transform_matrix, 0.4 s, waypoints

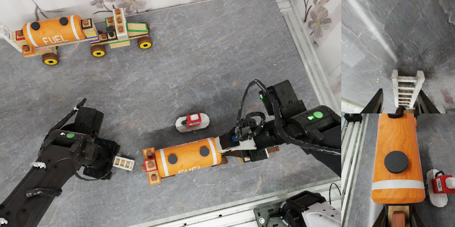R 210 -149 128, -1 70 -71, 100 -1 -2, 31. L 246 158 31, -14 -22 -97, 89 -45 -3, 50. Camera 162 7 759, 26 -6 -96, -22 -98 0
right matrix: 0.025 1.000 -0.009 0.210 0.709 -0.011 0.705 -0.149 0.705 -0.024 -0.709 0.128; gripper: 0.031
left matrix: 0.432 0.891 -0.142 0.246 0.864 -0.453 -0.218 0.158 -0.258 -0.028 -0.966 0.031; gripper: 0.050

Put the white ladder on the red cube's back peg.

right matrix: 0.024 1.000 -0.010 0.210 0.708 -0.010 0.706 -0.149 0.706 -0.024 -0.708 0.128; gripper: 0.000
left matrix: 0.438 0.891 -0.116 0.251 0.861 -0.453 -0.233 0.153 -0.260 0.002 -0.966 0.018; gripper: 0.051
